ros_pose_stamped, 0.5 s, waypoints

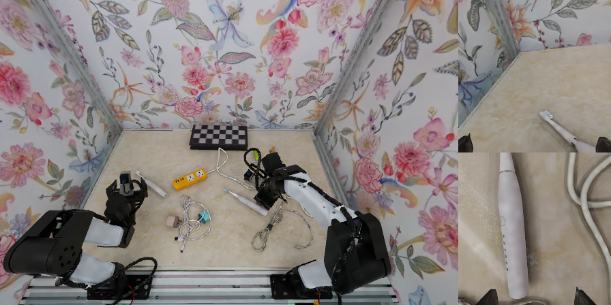R 288 -200 86, 18 16 -97, 79 -61 5, 57. L 352 351 107, 94 31 -14, 27 -93 -24, 92. Camera -57 -57 796, 63 -1 -77, 0 -100 1
right_pose: {position: {x: 0.2875, y: -0.1995, z: 0.0856}, orientation: {x: -0.888, y: -0.443, z: -0.118, w: 0.033}}
right_gripper: {position: 0.0565}
left_pose: {position: {x: 0.3515, y: 0.3508, z: 0.1074}, orientation: {x: -0.754, y: -0.028, z: -0.631, w: 0.181}}
left_gripper: {position: 0.0916}

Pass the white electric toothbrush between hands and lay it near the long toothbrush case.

right_pose: {position: {x: 0.2759, y: -0.1906, z: 0.0629}, orientation: {x: -0.881, y: -0.461, z: -0.090, w: 0.047}}
right_gripper: {position: 0.0560}
